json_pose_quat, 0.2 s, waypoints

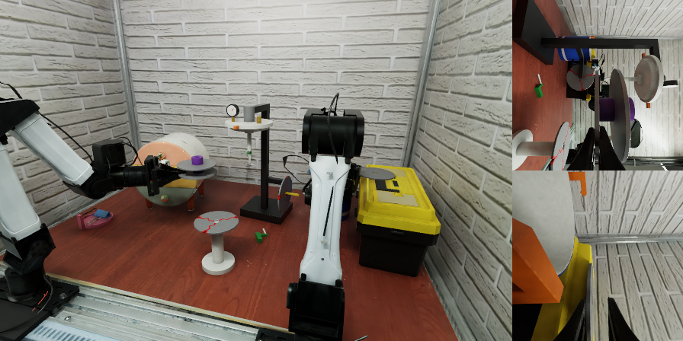R 489 -394 189, 85 -53 2, -2 0 100, 22. L 307 92 202, 44 -90 -1, 1 0 100, 4. Camera -350 -300 462, 92 24 -32, 25 -97 0
{"right": {"position": [0.489, -0.394, 0.189], "rotation": [0.623, 0.612, 0.338, 0.351], "gripper": 0.022}, "left": {"position": [0.307, 0.092, 0.202], "rotation": [0.687, 0.690, 0.166, 0.156], "gripper": 0.004}}

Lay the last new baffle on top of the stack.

{"right": {"position": [0.490, -0.393, 0.182], "rotation": [0.617, 0.617, 0.346, 0.344], "gripper": 0.021}, "left": {"rotation": [0.687, 0.690, 0.167, 0.155], "gripper": 0.000}}
